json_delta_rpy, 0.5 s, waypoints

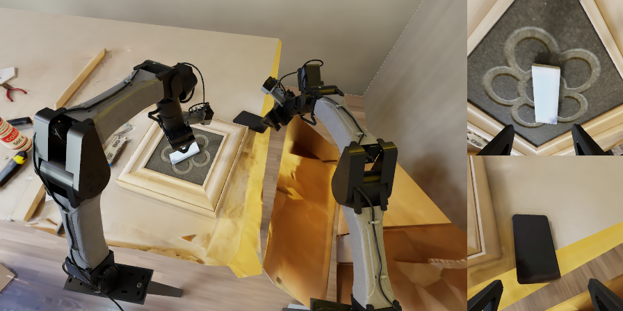R 576 -55 76, 33 59 -73, 88 -47 2, 92. L 383 208 113, -1 0 -100, -77 -64 0, 62. Camera -2 -16 715, 52 8 -85, 16 -99 0

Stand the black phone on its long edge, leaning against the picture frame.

{"right": {"position": {"x": -5.0, "y": 11.6, "z": -11.6}, "rotation": {"roll": 1.1, "pitch": 1.4, "yaw": 2.7}}, "left": {"position": {"x": -0.9, "y": -0.3, "z": -2.0}, "rotation": {"roll": 0.2, "pitch": 0.7, "yaw": -0.1}}}
